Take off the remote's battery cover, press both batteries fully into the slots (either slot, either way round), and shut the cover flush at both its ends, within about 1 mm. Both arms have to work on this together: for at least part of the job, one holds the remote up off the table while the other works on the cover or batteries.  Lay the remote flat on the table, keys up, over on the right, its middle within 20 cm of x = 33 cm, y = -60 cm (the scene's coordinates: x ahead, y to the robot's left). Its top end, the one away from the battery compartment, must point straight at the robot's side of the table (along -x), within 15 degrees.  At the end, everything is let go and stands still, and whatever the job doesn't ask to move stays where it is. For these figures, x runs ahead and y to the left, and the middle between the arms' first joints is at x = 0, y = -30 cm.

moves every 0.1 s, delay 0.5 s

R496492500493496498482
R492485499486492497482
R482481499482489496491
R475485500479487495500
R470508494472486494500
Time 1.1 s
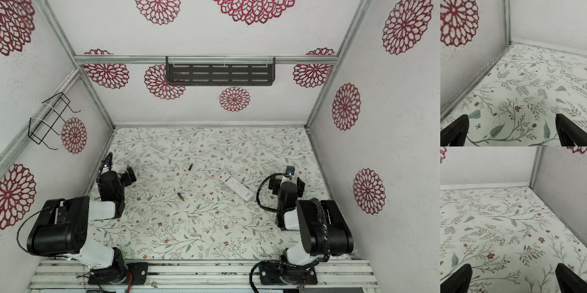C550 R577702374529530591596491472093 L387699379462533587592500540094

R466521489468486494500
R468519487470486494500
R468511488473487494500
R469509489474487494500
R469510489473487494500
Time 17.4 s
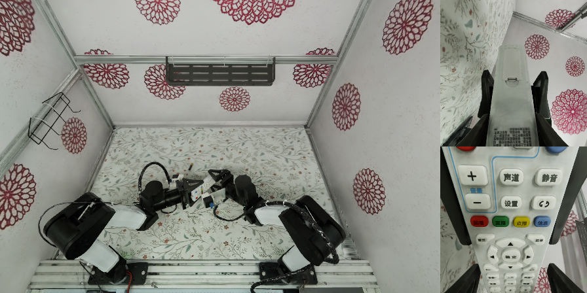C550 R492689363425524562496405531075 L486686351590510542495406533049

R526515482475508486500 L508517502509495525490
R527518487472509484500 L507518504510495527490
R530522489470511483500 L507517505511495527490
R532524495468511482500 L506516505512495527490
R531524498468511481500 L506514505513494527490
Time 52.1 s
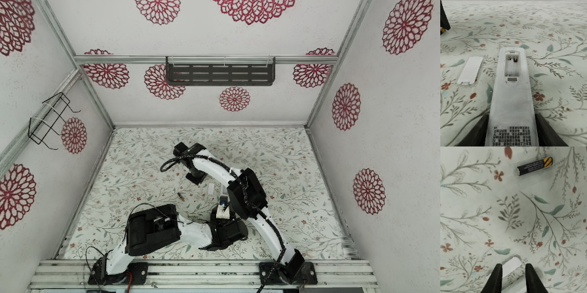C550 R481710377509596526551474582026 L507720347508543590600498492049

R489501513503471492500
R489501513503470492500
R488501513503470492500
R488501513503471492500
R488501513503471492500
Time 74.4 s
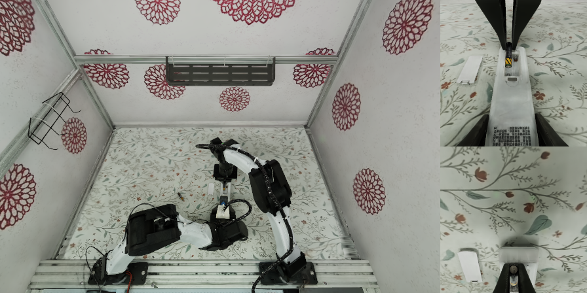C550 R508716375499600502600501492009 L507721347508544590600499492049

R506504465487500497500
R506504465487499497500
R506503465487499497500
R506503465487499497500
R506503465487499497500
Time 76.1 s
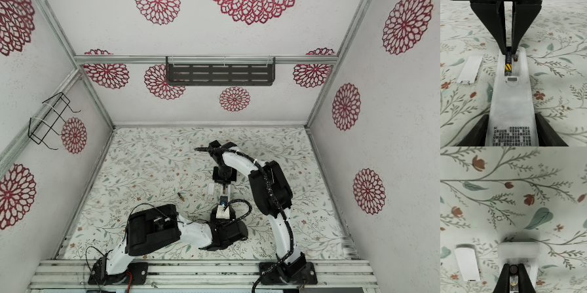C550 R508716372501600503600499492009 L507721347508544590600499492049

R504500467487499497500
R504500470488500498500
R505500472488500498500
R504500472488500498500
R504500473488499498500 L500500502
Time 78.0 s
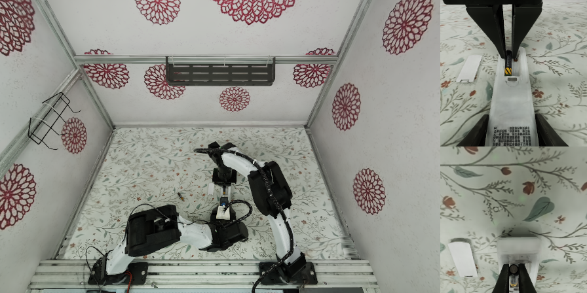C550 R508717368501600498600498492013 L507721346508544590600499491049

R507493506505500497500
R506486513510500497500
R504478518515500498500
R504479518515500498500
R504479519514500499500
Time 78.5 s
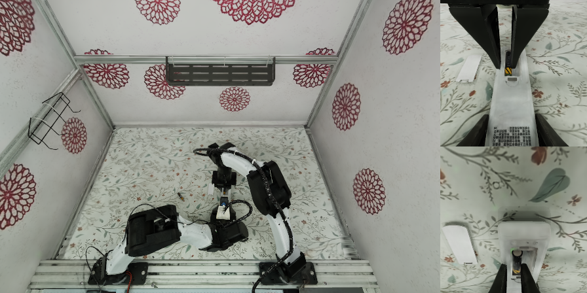C550 R507717364500599489600500493015 L507721346509544590600499491049

R504479522514501500500
R504479523514502500500
R505482523514502500484
R507484523513502500484
R504486522512502501500
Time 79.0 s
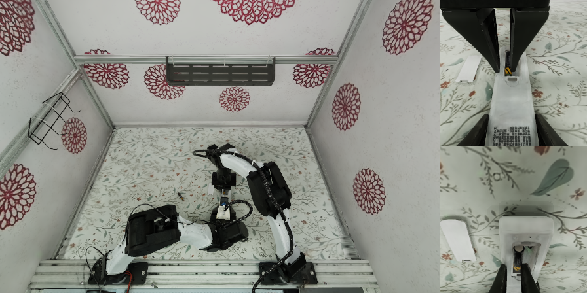C550 R507717363501599490600499494015 L507721346509544590600500491049

R503487520511501501500
R504487518510501500500
R504486518510501500500
R504487518510501500500
R504487518510501500500
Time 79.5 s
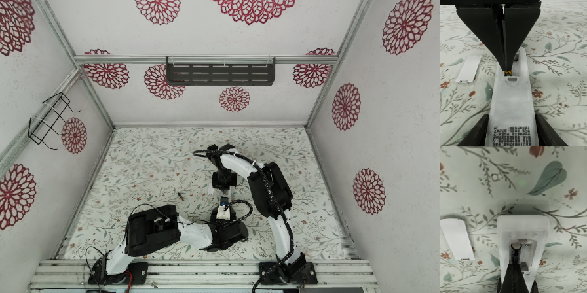C550 R507716363501600492600498494000 L507721346509544590600500491049

R504487516509501500500
R504490512506501499500
R503495507503501499500
R501499503
R499499502
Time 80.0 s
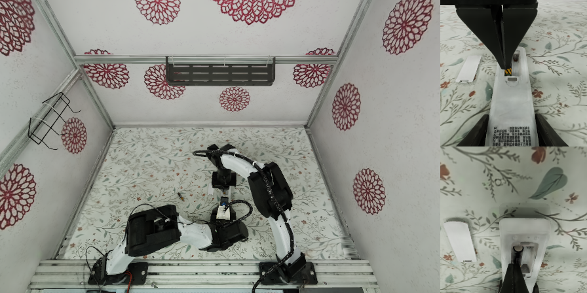C550 R507716364501600495600499494000 L507721346509544590600500491049

R499499502
R498499501
R498500501
hold
hold
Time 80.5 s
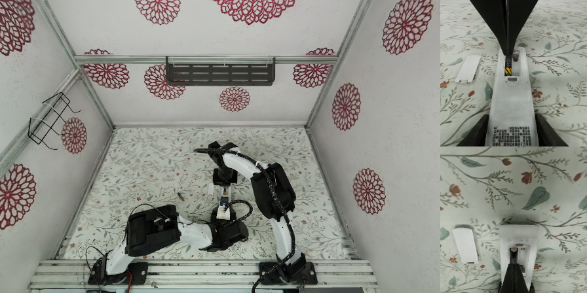C550 R508713367502600501600498493000 L507721346509544589600499491049

hold
R500502499
R500502499
R500502499
R500502498
R500503498
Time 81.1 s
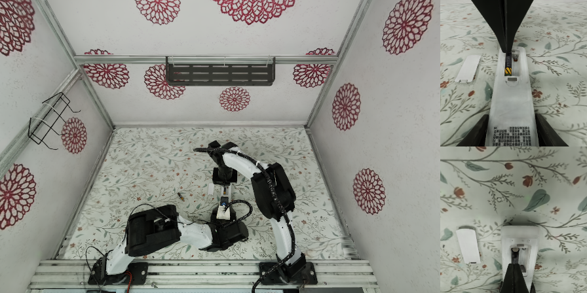C550 R508712368501600502600499493000 L507721346509544589600499491049

R500503499
R500503499
R500502499
R500503499
R503509500500501500500
R505516502
R505520502
R505522501
R503521500
R501519500
R503519496499500499500
R505521493497500498500
R508525489495500497500
R510529486493500495500
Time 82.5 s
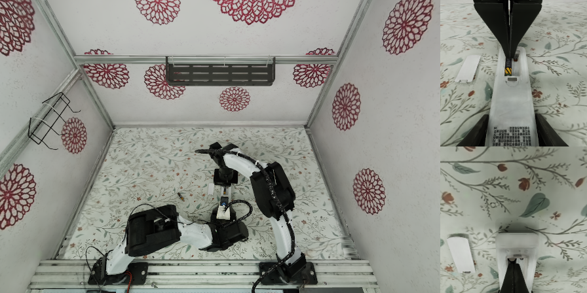C550 R509716369501600501600499492000 L507721346509544589600499491049

R511532484491500494500
R513535482490500494500
R514537480489500493500
R514537480489500493500
R515539478488500493500
R516541476487501492500
R517543475486500491500
R518545473486500491500
R518544473486501491500
R518544473486500491500
R518544473486500491500
R518544473486500491500
R518544473486500491500
R518544473486500491500
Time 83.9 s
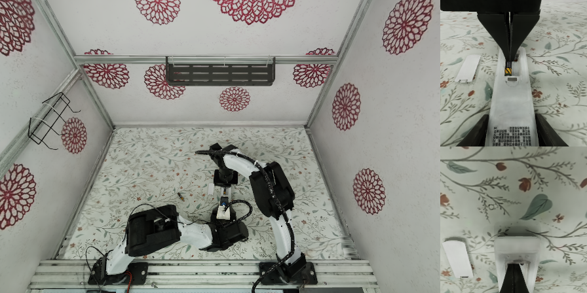C550 R509717369501600501600499492000 L507721346509544589600499491049

R518544473486500491500
R518544473486500491500
R514532480490500493500
R509520487494500496500
R505509493497500498500
R500498500501500500500
R501492499
R501487499
R496478498502496500500
R491469498503492501500
R477470495505487502500
R466474490506483502500
R462480487506482502500
R460485487506481502526
R460489490506481501526
R463494492506483501518
R462499493506483500500
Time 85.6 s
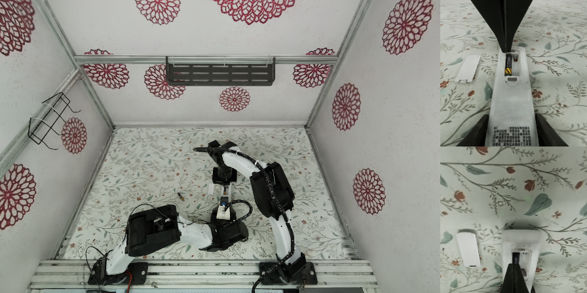C550 R506713369501600502600499496000 L507721346509544589600499491049

R461505490505482499500
R462504492505482500500
R460503492506482500500
R460502493507482501500
R460502494507483501500
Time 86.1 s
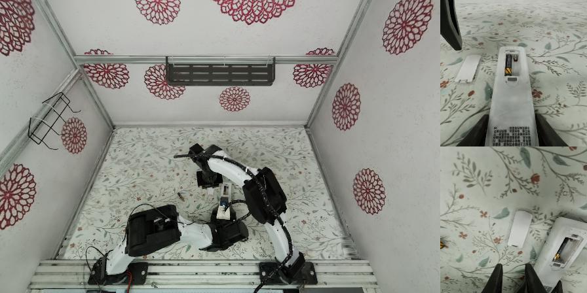C550 R489708363496600507598502518025 L507721346509544589600499491049

R465504495506483501500
R471505497506484500500
R477506499506486500500
R480505500506488501500
R483503501506489501500
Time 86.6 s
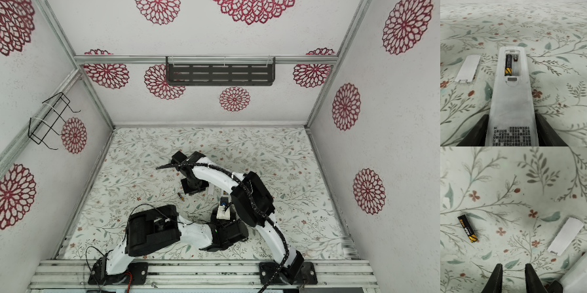C550 R474710358494599510592502538025 L507721346509544589600499491049

R486500503505492501500
R488502504505493502500
R490504504505492502500
R492507502505492501500
R493510500504491500500
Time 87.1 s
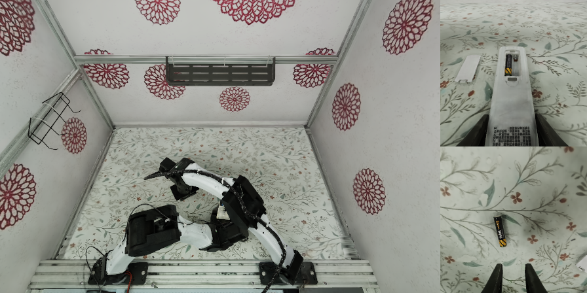C550 R465713355492599511585501552025 L507721346509544589600499491049

R494512499504491500500
R495510499504493500500
R497509499503495500500
R497505500503496500500
R497503500503496500500
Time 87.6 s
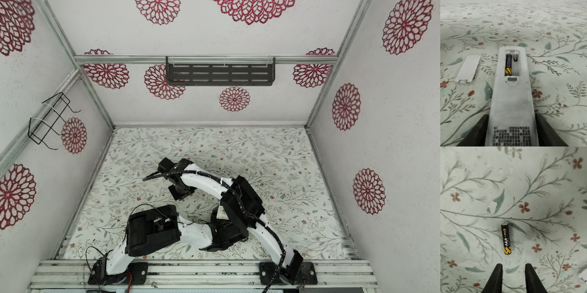C550 R462714356490599513582501557025 L507721346509544589600499491049

R497503500503497500500
R498503500503497500500
R498502500502498500500
hold
R498498501
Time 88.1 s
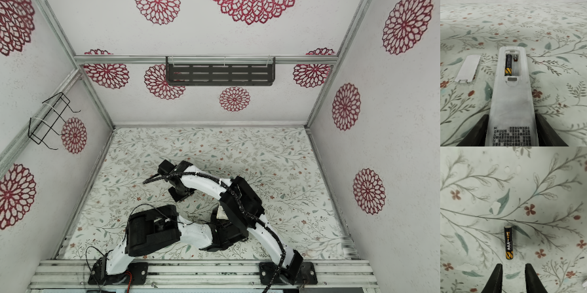C550 R462716356489598514579500561025 L507721346509544589600499491049

R499498501
hold
hold
hold
hold
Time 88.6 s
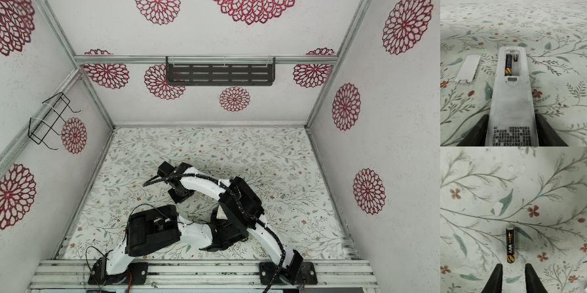C550 R461717356489598515578499563025 L507721346509544589600499491049

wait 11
R499502499
R498505499500499500500
R497508499
R496508499
R496510501
R497513501
R498516502
R499514502
R498511502
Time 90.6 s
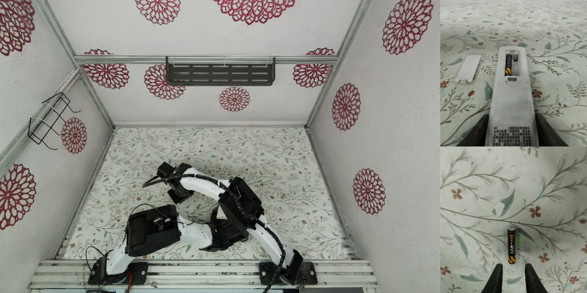C550 R461718356489598516577499563025 L507721346509544589600499491049

R498510502
R498510502
R499511501
R499511501
R500511501
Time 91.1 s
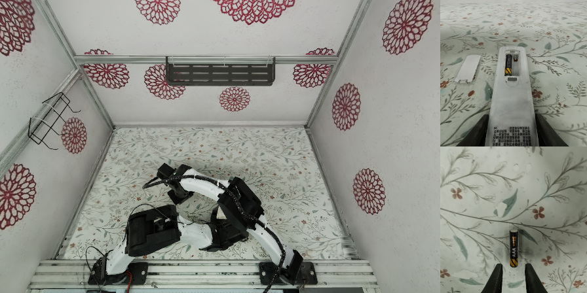C550 R460719355488598516577499563025 L507721346509544589600499491049

R500510500
R501507500
R501503500
hold
hold
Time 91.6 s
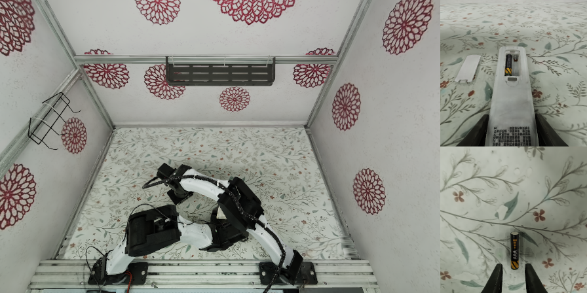C550 R460719356487598517577499563025 L507721346509544589600499491049

hold
R500499500500499501481
R500499500500499501481
R500499500500500501491
R499498500
R499498499
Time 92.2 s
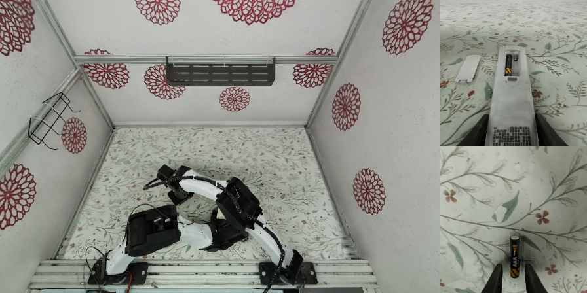C550 R460722356489598516577499563025 L507721346509544589600499491049

R500498499
R499489499
R499480500
R504469502499504500500
R508458504497508499500
R518458509496512500500
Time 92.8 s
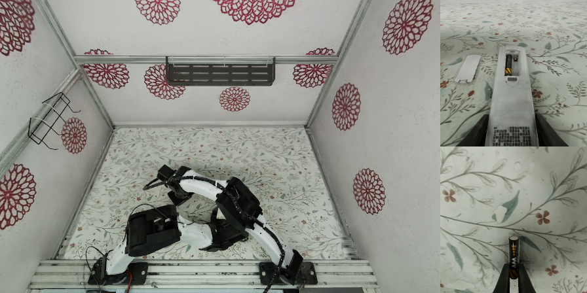C550 R460722356488598516577499564009 L507721346509544589600499491049

R531464515494517500500
R541475516493518498500
R545478516493519498500
R544478513493518499500
R541480509493517500500
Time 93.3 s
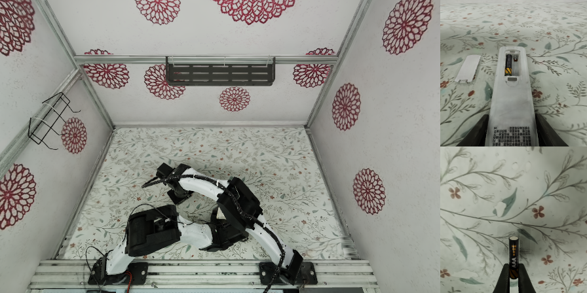C550 R460717356490598515578499562009 L507721346509544589600499491049

R542481505493517500500
R544482502494518500500
R542483499494517500500
R542482495494518500500
R541483491494518500500
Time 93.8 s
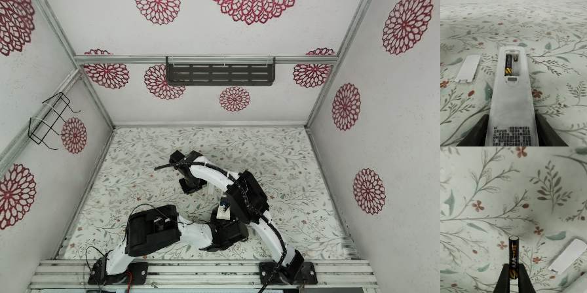C550 R475713363496600509589500545009 L507721346509544589600499491049

R540484488494517500500
R535486488495517500500
R528487489496515500500
R522488490496514500500
R518489492497512501500
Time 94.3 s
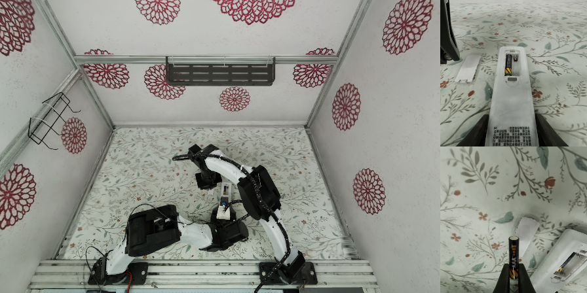C550 R494712364500600500597500524009 L507721346509544589600499491049

R515489494497510501500
R512488495498508501500
R508490497498508501500
R507493496498508501500
R507495496498508500500
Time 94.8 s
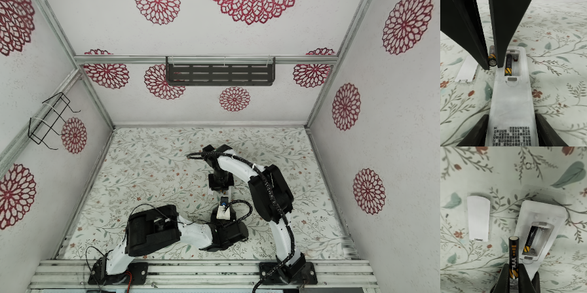C550 R504712360501600494600499509009 L507721346509544589600499491049

R508496496498509500500
R507496498498509500500
R505494499499507501500
R504492500499505501500
R503491499499504501500
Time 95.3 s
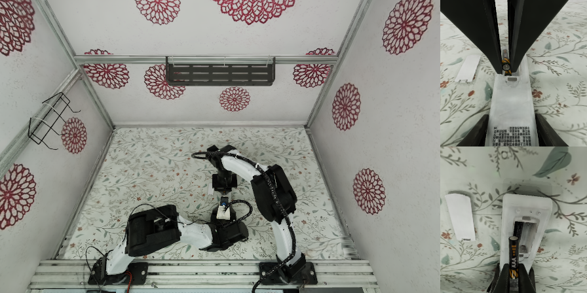C550 R508713359501600491600499501009 L507721346509544589600499491049

R503491499499503501500
R503491499499503501500
R503491499500503501500
R502491499
R501492499
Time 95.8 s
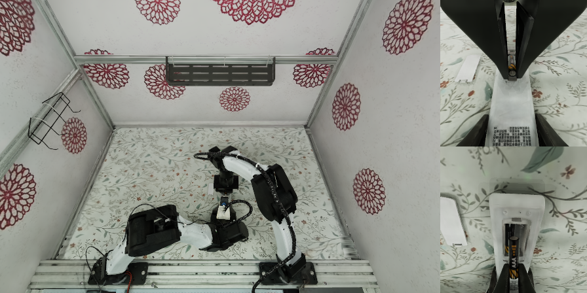C550 R509714358501599490600499496009 L507721346509544589600499491049

R501495498
R501498498
hold
hold
hold
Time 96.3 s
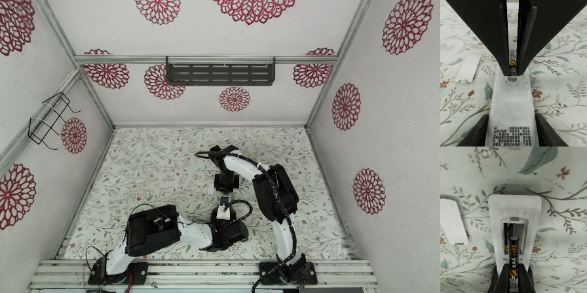C550 R509713359499600491600500494009 L507721346509544589600499491049

hold
hold
R501503502500500499500
R502506502
R503509502500501498500
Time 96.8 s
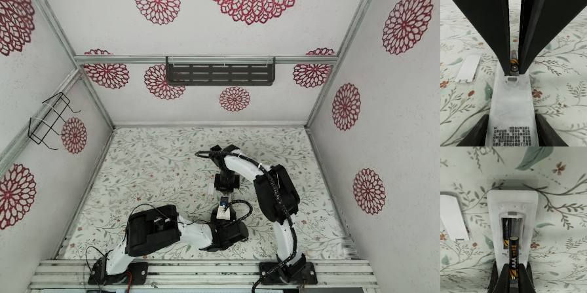C550 R510712358500599490600500493009 L507721346509544589600499491049

R503510502
R503513502
R503516502
R503516501
R503515501
R503514501
R503513501
R503512501
R504512500499500497500
R504512500498500497500
